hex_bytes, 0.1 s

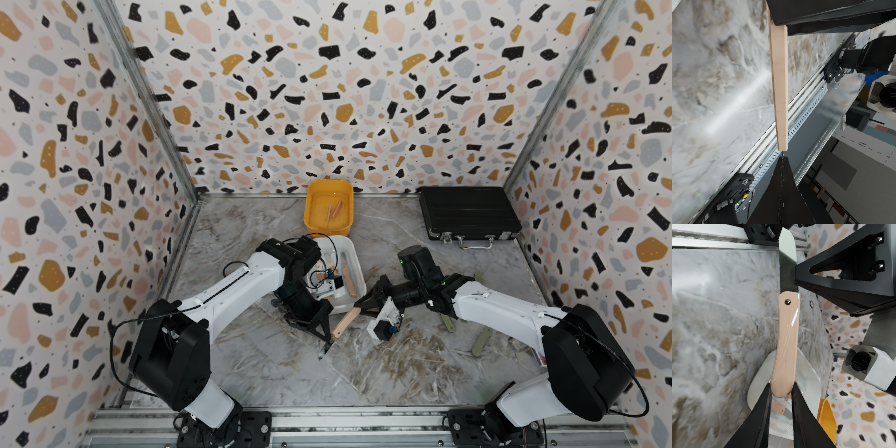R 70 738 361, -83 56 1, -50 -76 42, 21. L -16 717 280, 51 76 -40, 65 -65 -40, 1. Camera 871, 1 76 65, 100 -1 0

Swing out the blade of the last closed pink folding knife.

800809804800800800FFF7FE809801800800800FFF
